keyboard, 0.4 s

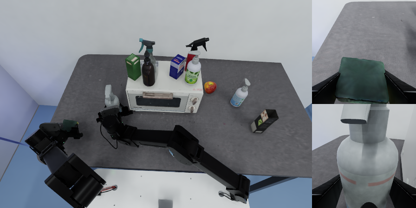R -210 747 499, -27 19 94, 96 0 27, 63. L -398 750 387, 0 50 87, 100 1 -1, 58. Camera 845, 0 83 56, 100 -1 0

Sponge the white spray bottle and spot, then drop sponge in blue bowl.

R> a6 f26 w11 e5 x40 L> d1 x39
